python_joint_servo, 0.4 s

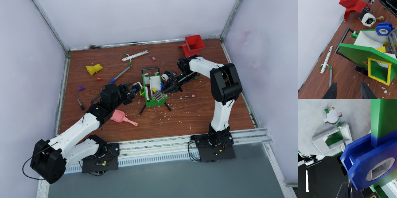R joints 18 110 76 -71 -70 5, 246 -57 149, -38 87 -33, -22 -43 -88, 4. L joints -38 54 31 0 0 39, 263 101 193, 73 -56 -39, -67 -46 -58, 30. Camera -199 45 936, 46 -2 -89, -9 -100 -2
right.servo_j([0.313, 1.919, 1.320, -1.244, -1.225, 0.093])
right.gripper.move(0.004)
left.servo_j([-0.660, 0.947, 0.538, 0.002, -0.004, 0.686])
left.gripper.move(0.030)

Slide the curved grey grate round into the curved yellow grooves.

right.servo_j([0.312, 1.948, 1.417, -1.378, -1.255, -0.013])
right.gripper.move(0.000)
